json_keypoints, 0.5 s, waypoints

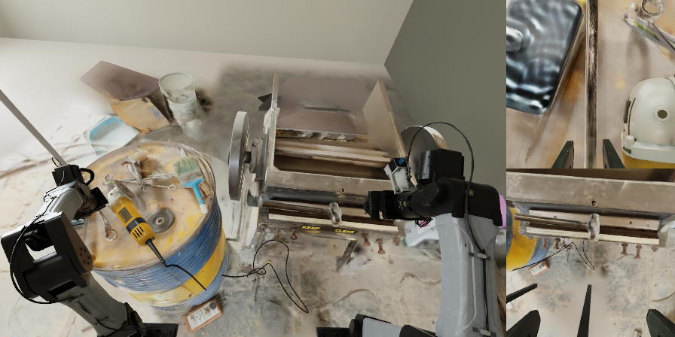R 274 -351 298, 46 2 -89, 2 -100 -1, 92. L 373 557 83, 35 32 -88, 69 -72 1, 26. Camera -60 4 838, 64 -1 -77, 2 -100 3
{"right": {"points": [218.1, -353.2, 404.2, 272.7, -295.1, 298.4, 274.7, -407.3, 297.3]}, "left": {"points": [330.7, 518.1, 188.7, 389.0, 539.8, 83.5, 357.0, 573.4, 83.0]}}

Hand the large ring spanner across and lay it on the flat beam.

{"right": {"points": [218.1, -353.2, 404.3, 272.8, -295.1, 298.6, 274.7, -407.3, 297.5]}, "left": {"points": [336.7, 521.8, 113.0, 396.8, 538.5, 7.9, 366.0, 572.9, 5.8]}}
